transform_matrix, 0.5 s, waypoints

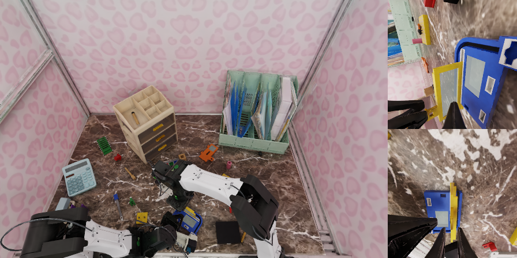R 199 -1 87, -1 0 -100, 84 -55 0, 19. L 158 8 50, 69 -48 -55, -45 31 -84, 0. Camera -103 -57 912, 63 2 -77, 1 -100 -1
right matrix: 0.549 0.836 -0.007 0.199 0.836 -0.549 -0.003 -0.001 -0.006 -0.004 -1.000 0.087; gripper: 0.019
left matrix: -0.572 -0.450 0.685 0.158 -0.820 0.310 -0.481 0.008 0.005 -0.837 -0.547 0.050; gripper: 0.000

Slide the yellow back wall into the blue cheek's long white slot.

right matrix: 0.555 0.832 -0.001 0.203 0.832 -0.555 0.001 0.001 0.000 -0.002 -1.000 0.071
left matrix: -0.567 -0.452 0.688 0.158 -0.824 0.309 -0.476 0.009 0.002 -0.837 -0.548 0.051
